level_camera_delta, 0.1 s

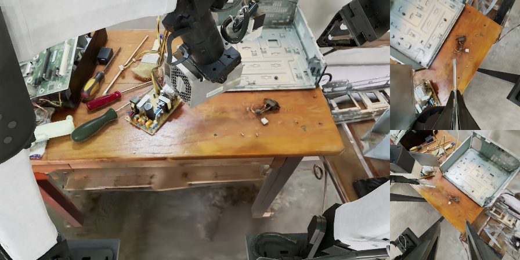R 242 288 411, -41 82 40, 72 3 69, 42. L 59 379 399, 36 91 23, 57 -2 -82, 3. Camera 548, 2 81 58, 100 -2 0

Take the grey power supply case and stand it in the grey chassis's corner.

R451499515503472504501 L491472484505530494497
